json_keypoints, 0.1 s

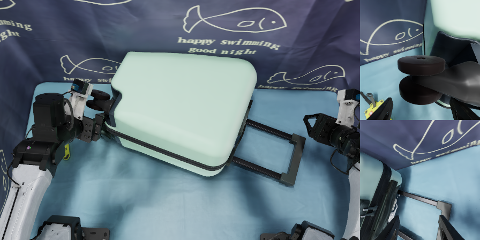R 307 -339 183, 67 30 -68, -7 -89 -45, 53. L 307 256 202, 70 -25 -67, -34 -94 0, 74. Camera -79 10 1061, 40 1 -92, 3 -100 0
{"right": {"points": [227.2, -374.4, 265.0, 309.5, -306.3, 199.3, 304.8, -371.5, 166.5]}, "left": {"points": [223.7, 286.8, 282.7, 291.5, 212.4, 202.3, 323.2, 300.5, 202.0]}}

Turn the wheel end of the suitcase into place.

{"right": {"points": [227.0, -374.2, 264.9, 309.4, -307.0, 198.7, 304.6, -371.0, 166.7]}, "left": {"points": [230.6, 283.3, 273.4, 303.0, 214.4, 196.0, 329.8, 288.7, 195.2]}}
